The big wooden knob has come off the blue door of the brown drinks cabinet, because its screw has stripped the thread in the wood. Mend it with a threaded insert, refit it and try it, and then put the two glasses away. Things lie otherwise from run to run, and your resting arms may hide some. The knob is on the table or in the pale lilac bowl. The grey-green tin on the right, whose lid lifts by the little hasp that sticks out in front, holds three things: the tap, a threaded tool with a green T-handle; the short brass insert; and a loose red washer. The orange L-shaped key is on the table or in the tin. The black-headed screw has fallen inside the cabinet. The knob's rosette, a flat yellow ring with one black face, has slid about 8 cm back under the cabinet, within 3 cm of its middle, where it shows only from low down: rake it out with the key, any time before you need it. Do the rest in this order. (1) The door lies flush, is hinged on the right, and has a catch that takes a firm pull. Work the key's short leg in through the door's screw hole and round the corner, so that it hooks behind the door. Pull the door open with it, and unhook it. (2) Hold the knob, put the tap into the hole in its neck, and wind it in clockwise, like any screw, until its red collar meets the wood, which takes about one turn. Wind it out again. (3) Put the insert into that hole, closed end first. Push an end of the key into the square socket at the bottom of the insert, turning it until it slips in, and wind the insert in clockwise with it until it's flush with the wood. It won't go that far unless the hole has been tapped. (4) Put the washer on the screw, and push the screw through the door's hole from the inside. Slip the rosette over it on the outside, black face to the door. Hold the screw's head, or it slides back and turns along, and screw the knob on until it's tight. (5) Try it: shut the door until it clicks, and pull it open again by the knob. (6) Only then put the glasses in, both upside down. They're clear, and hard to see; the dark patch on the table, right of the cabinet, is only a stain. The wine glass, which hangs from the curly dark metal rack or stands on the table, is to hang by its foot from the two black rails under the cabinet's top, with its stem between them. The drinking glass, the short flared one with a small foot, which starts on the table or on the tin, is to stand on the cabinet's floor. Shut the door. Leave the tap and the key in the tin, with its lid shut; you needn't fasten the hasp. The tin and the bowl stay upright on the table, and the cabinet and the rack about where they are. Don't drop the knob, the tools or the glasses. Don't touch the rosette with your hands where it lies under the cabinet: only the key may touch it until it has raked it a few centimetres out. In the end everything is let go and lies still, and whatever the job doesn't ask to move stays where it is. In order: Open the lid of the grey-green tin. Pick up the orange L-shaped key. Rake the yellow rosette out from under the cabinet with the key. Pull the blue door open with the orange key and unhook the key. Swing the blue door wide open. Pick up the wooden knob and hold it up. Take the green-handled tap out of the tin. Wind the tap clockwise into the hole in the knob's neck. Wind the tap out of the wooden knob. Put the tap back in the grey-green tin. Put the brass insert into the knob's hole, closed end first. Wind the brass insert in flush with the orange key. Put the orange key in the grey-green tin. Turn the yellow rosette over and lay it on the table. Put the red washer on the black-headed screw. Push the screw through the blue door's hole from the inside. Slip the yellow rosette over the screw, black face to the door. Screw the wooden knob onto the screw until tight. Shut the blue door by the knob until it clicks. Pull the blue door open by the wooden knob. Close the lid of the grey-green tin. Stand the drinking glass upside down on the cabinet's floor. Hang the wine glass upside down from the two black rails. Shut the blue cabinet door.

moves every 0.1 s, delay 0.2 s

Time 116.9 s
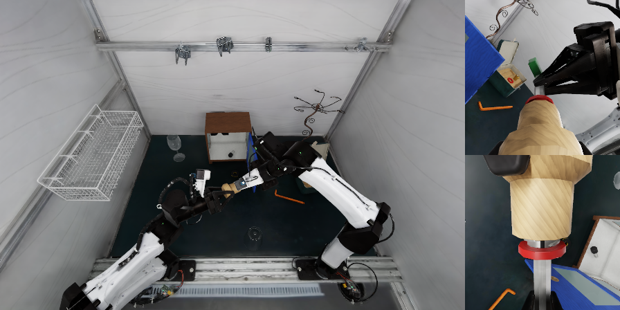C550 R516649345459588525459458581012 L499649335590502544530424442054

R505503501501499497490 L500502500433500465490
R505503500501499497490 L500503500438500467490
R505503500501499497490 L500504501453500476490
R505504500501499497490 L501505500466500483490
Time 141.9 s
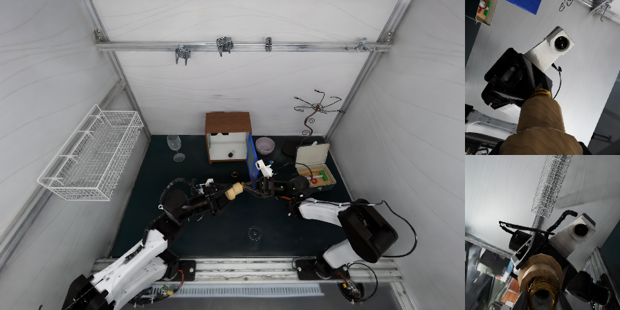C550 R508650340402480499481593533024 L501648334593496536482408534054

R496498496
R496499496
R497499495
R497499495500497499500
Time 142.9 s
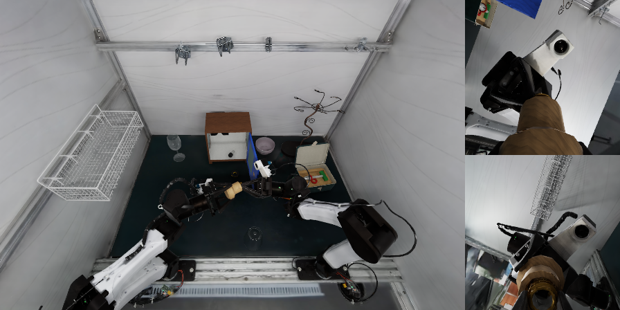C550 R507650340402480501482592533024 L500648334593496538482408534054

R499499496 L502499499
R499499496 L502499498
R499499496 L502500498
R499500496 L502500498
R499500496 L502500499
R499500496 L502500499
R499500496 L501500498
R499500496 L501499498
R499500496500498500517 L501499498
R499500496500498500517 L502500498
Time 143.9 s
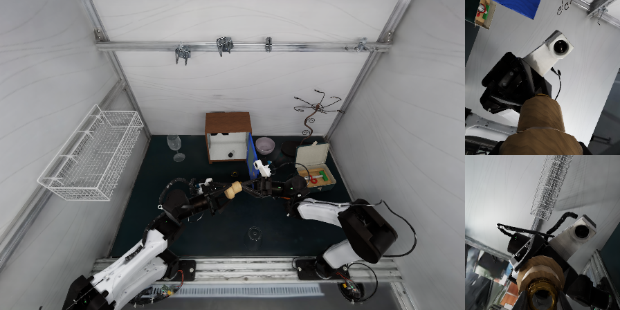C550 R507649340402480501482592533024 L500648335592495538481408534054

R501503495500497500511
R503507495499496499500 L500503501
R515507499499496499500 L500503501
R527506503498496498500 L500503502
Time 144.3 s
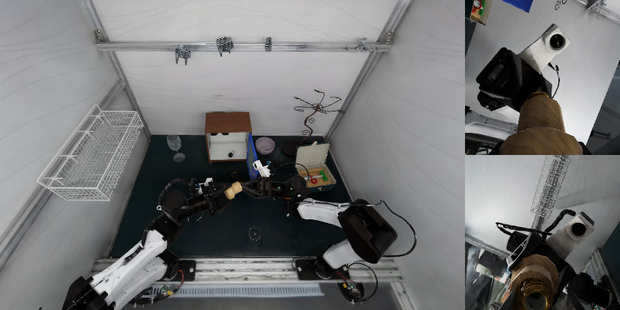C550 R506649339402481499481593533040 L500647333593493536481407532054

R539518520486505495500 L499503504
R548528537475515491500 L498503506499497501490
R556544544463529486495 L497502505
R559557542455538482495 L498501504
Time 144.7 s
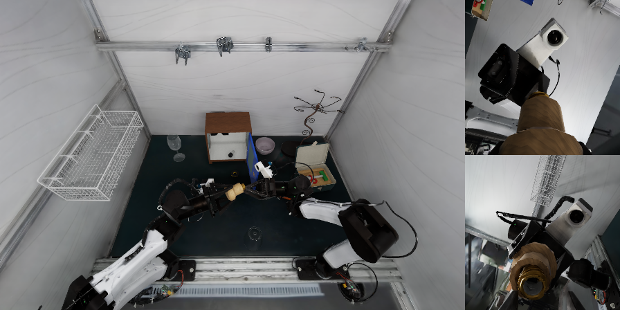C550 R512652338401485494483595528040 L501647332594494534482407533054

R558563539452544480494 L498500502
R556568542451548478500
R558578543450551474500
R563587540448554470500
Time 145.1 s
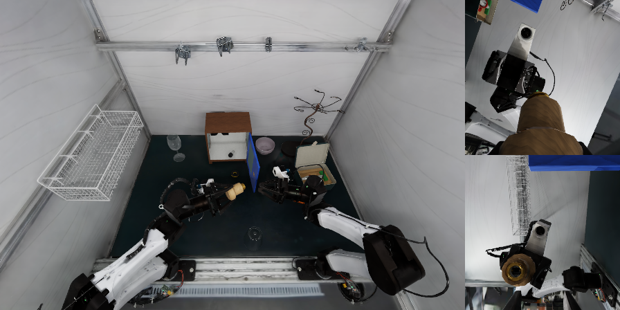C550 R527661345403502523500600495034 L501649333593496535483408535054

R567587536449554466500
R570583531450554463500
R572574523452551459500
R574569515452548456500
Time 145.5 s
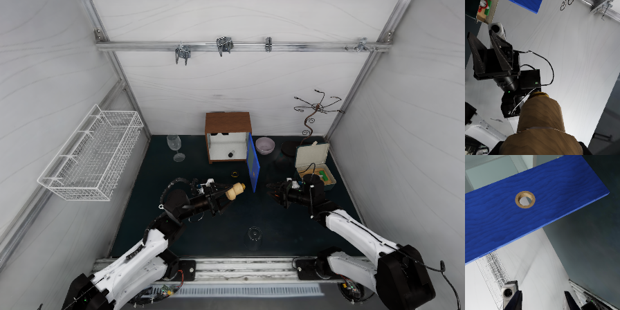C550 R539680353424543550513584447033 L501649334593496536483408534054

R576556505454543452500
R580547498455539448500
R579537493458532445500
R579529489459526444500
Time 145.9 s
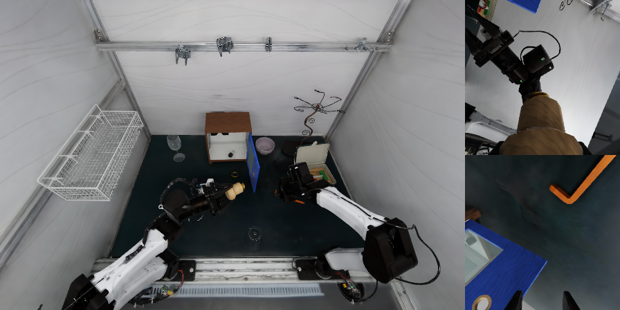C550 R551694360466585540512546412033 L501648334593496536483408534054

R564531489468518454500
R549533492477512464500
R539528489487508475500
R532520492494506482500
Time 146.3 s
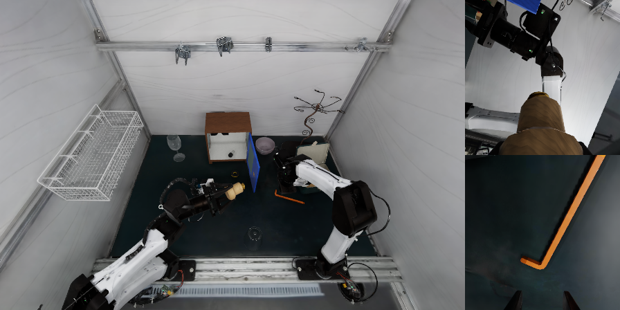C550 R562703364509599510507509401033 L501648334593496536483408534054

R530509496498506487500
R529507496499506488500
R528507496498506489500
R528507495498506489500
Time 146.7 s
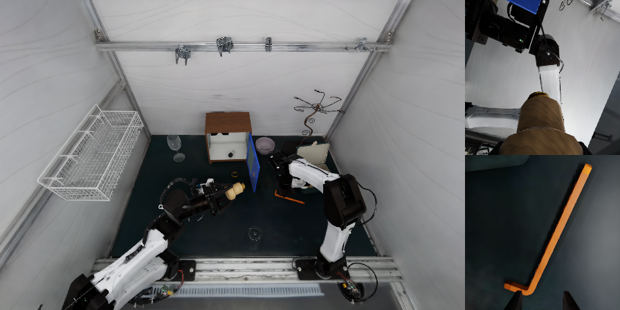C550 R564708362518598503506502400033 L501648334593496536483408534054

R527507496498505489500
R527507495498505489500
R524506496498505490500
R520505497498504492500
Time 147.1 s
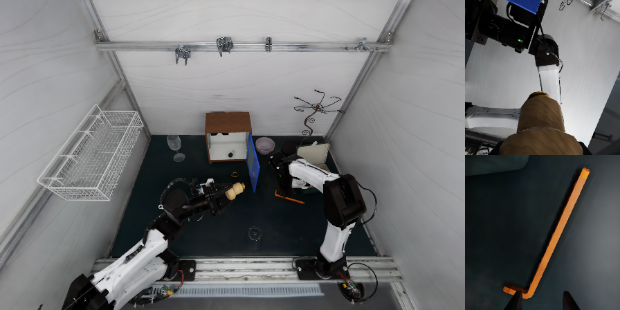C550 R565708362520598503506502400033 L501648334593496536483408534054

R514503498499503495500
R508501498499501497500
R503499499
R500499500
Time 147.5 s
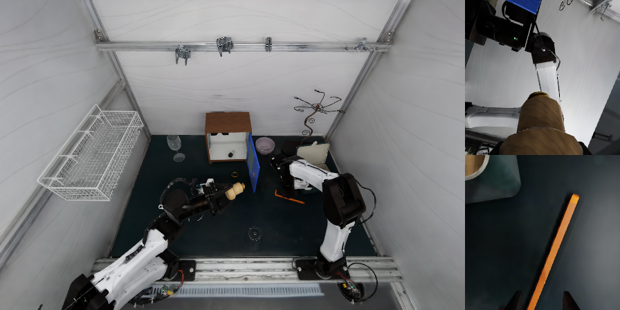C550 R570710361527596501502500400033 L501648334593496536483408534054

hold
hold
hold
hold
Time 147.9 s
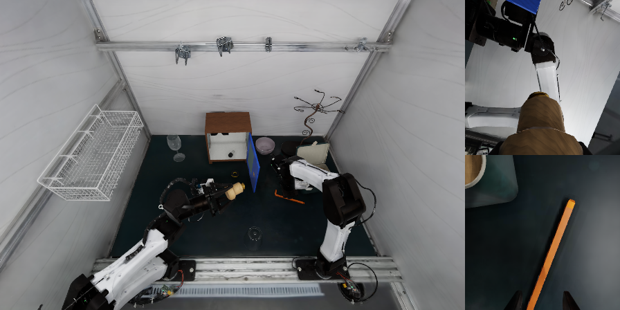C550 R571710361528596500502500400033 L501648334593496536483408534054

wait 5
R499512503501499500500
R499525504502499500500
R499528503
R500526500
R500517502502499500500
R500513501
R500509501
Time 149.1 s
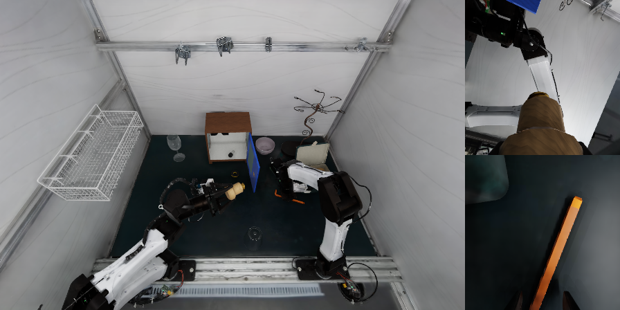C550 R571717361528596500502499400033 L501648334593496536483408534054

R501507499
R501505500
R501504499
R501504499
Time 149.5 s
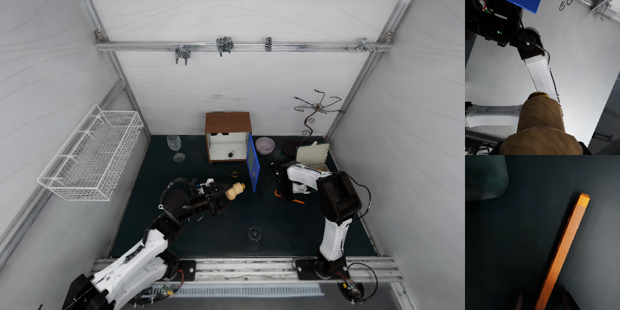C550 R571719361528596501502500400033 L501648334593496536483408534054

R501505499
R501505499
R501504499
R501504499500499499467
R501504499500499499467
R500504500500499500488
R500502499500499500494
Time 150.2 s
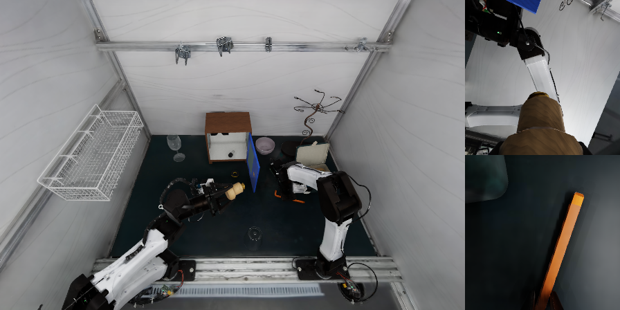C550 R571718361528596501502500400010 L501648334593496536483408534054

R500502499500499500494
R500502499500500500494
R499481497499499501494
R498459494498498502494
R496452488498489505494
R493450483499480509494
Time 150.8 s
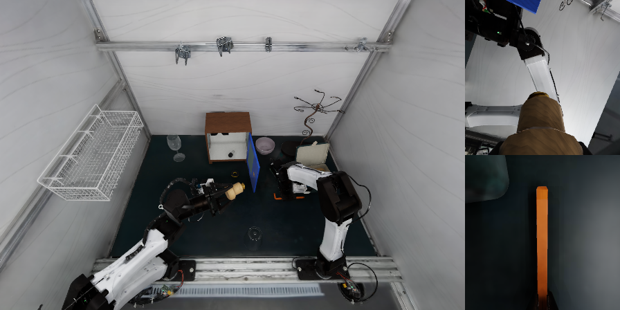C550 R571718361528596500503499400006 L501648334593496536483408534054

R490463467498462512494
R488480452495447514494
R487485448493438513494
R482481456495433513494
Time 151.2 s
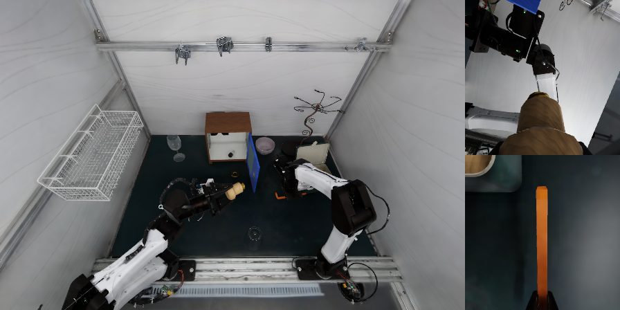C550 R571707355521598505523500403006 L501648334593496536483408534054

R476469473501431513494
R475462481504430512494
R475459485506430510494
R476458486507430508494
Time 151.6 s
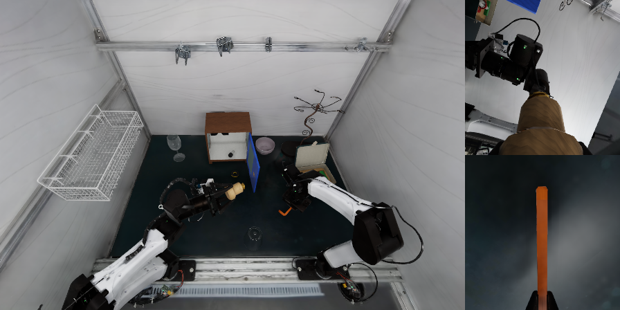C550 R568701342506599509575501434006 L501648334593496536483408534054

R475458491508430507494
R474457495508430506494
R473454499511430506494
R472450501514430506494
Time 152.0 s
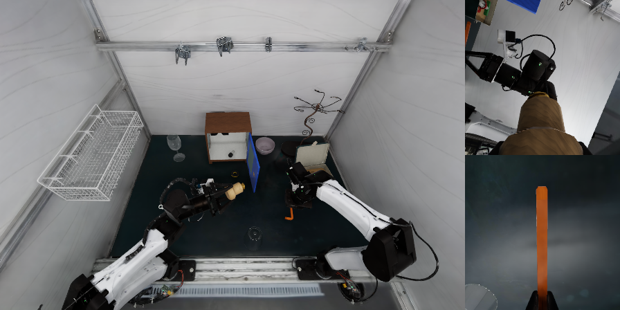C550 R563692340493599512599508493006 L501648334593496536483408534054

R472447504517430505494
R471446506519431504494
R470446508520431503494
R470448509521432502494
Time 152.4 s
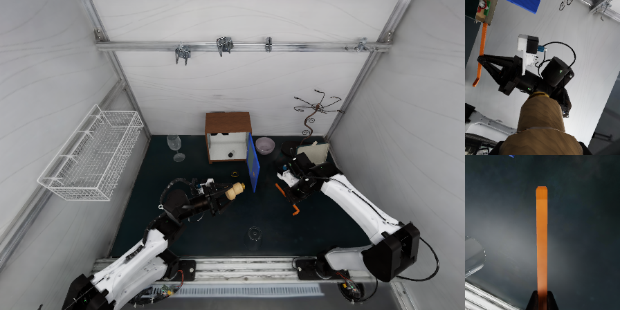C550 R557678343481597516583507555006 L501648334593496536483408534054

R469448510522432501494
R468448510524433501494
R466449510525434501494
R465452510526435500494
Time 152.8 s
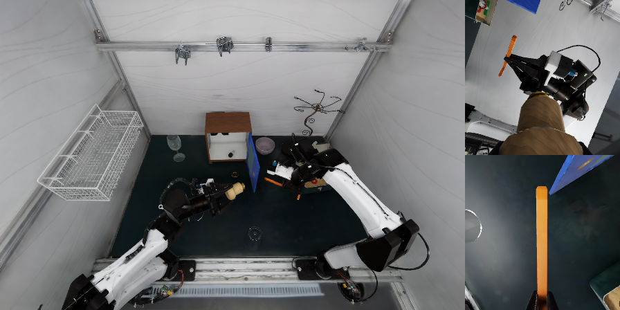C550 R550663349471594520535490593006 L501648334593496536483408534054

R464463507525443499494
R463475504523451499494
R464484493515468501494
R463485488509483503494
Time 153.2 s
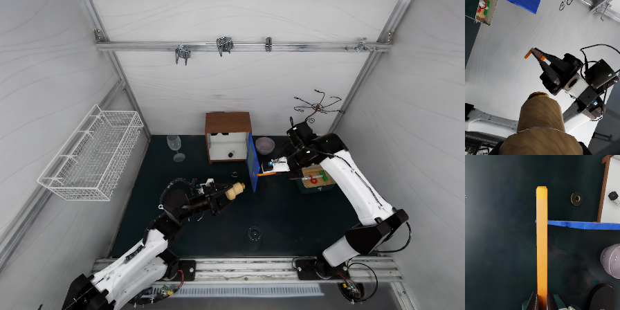C550 R542652356463590523479468592006 L501648334593495536483408534054

R467485487506490505494
R473485489504493505494
R483486495503496506494
R488487498503498506494
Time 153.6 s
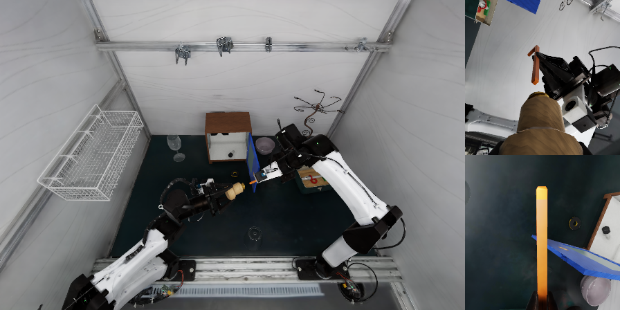C550 R533651352460590521458463583006 L501648334593495536483408534054

R490487498503499506494
R491487498502499505494
R491488497502499505494
R492488497502499505494
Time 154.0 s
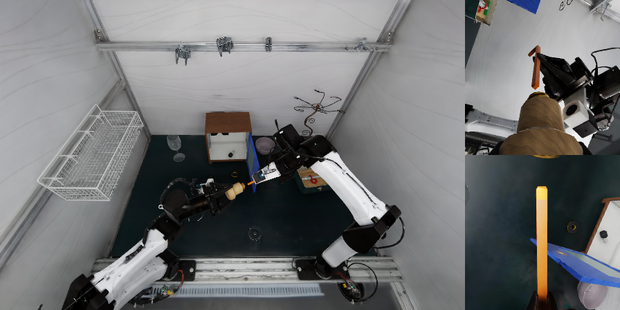C550 R531651352460589521457462582006 L501648334593495536483408534054

R492489497502499505494
R494490498501500505494
R496491498501500504494
R498493498
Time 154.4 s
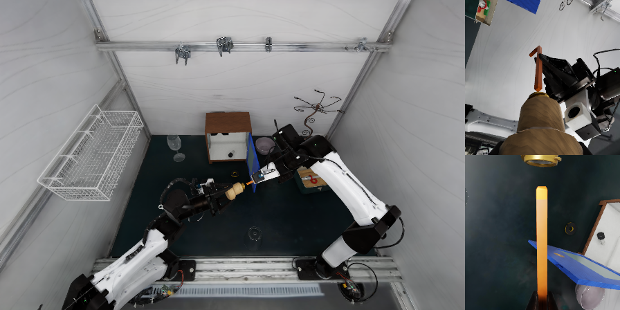C550 R530650352459588521457460581006 L501648334593495536483408534054

R499495498
R500497498
R501497498
R501498499
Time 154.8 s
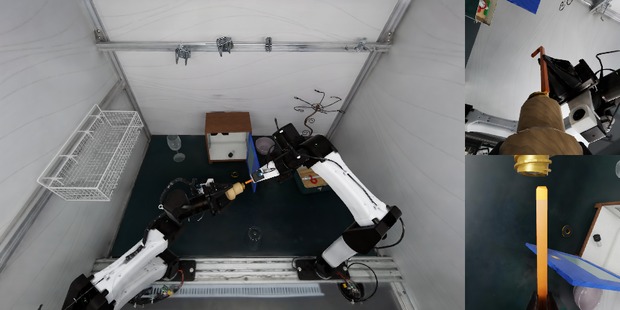C550 R529649352456587522459459581006 L501648334593495536483408534054

hold
hold
hold
R500507500
